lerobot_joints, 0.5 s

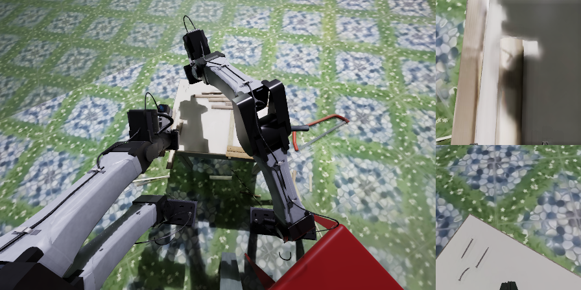R joints 33 144 125 -24 0 4, 553 160 89, 61 40 -69, 51 -86 -4, 2. L joints 4 65 26 -17 1 4, 272 216 54, 56 2 -83, 0 -100 -3, 44. Camera 60 -3 560, 34 7 -94, 9 -99 -4
{"right_j1.pos": 32.8, "right_j2.pos": 143.9, "right_j3.pos": 124.7, "right_j4.pos": -24.5, "right_j5.pos": 0.0, "right_j6.pos": 3.6, "right_grip.pos": 2, "left_j1.pos": 3.7, "left_j2.pos": 65.0, "left_j3.pos": 25.9, "left_j4.pos": -16.7, "left_j5.pos": 0.8, "left_j6.pos": 4.2, "left_grip.pos": 48}

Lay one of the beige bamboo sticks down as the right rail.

{"right_j1.pos": 34.2, "right_j2.pos": 156.5, "right_j3.pos": 135.9, "right_j4.pos": -28.2, "right_j5.pos": -0.1, "right_j6.pos": 0.0, "right_grip.pos": 0, "left_j1.pos": 3.5, "left_j2.pos": 63.3, "left_j3.pos": 25.1, "left_j4.pos": -16.1, "left_j5.pos": 1.7, "left_j6.pos": 4.4, "left_grip.pos": 49}
